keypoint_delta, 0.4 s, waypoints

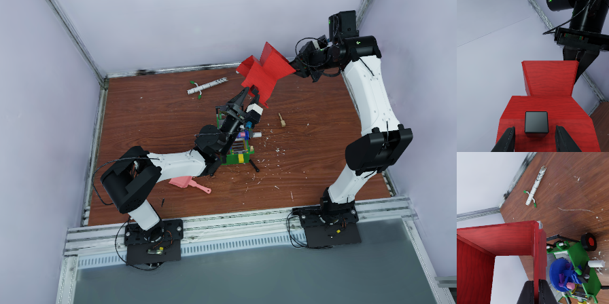R 180 610 614, -63 66 41, 55 75 -35, 3. L 54 606 503, 51 -36 78, 78 58 -24, 33. Camera 936, -2 89 46, 100 2 0

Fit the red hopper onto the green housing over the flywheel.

R500500500503504499498497502 L507495511504503498497498501
